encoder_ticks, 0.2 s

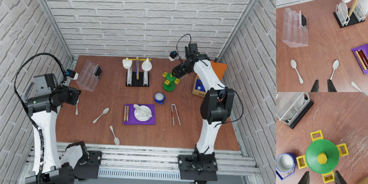R joints 7 115 107 -55 -16 -29, 482 -201 178, 38 32 -87, 63 -77 0, 36. L joints 18 55 69 -63 24 26, 250 312 289, 68 -20 -70, -29 -96 -1, 14. Camera -150 -5 932, 54 3 -84, 4 -100 -1
2127,3356,3261,1421,1871,1718,36,2252,2671,2829,1327,2317,2348,14

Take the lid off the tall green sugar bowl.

2136,3374,3243,1460,1879,1732,37,2252,2671,2829,1327,2317,2348,14
